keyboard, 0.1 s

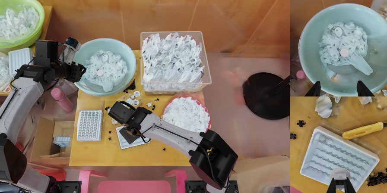R -35 862 220, -10 99 12, 75 0 66, 14. L -254 733 446, 27 77 57, 91 -1 -42, 54. Camera 927, 1 92 40, 100 -2 0

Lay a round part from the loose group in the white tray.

R> f8 x7
